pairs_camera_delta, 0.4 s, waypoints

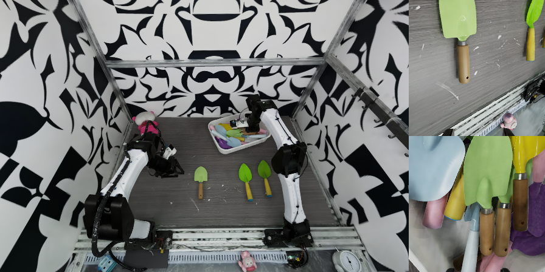R 246 -42 981, -4 34 94, -4 -94 34, 35. L -115 169 777, 64 49 60, 77 -41 -49, 38. Camera 884, 0 -63 -78

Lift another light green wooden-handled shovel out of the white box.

R: position x=+60 y=-11 z=+63 rotation rx=+6.5 ry=-5.2 rz=+2.9 grip=+1 | L: position x=+0 y=+0 z=+0 rotation rx=+0.0 ry=-0.1 rz=+0.0 grip=-1
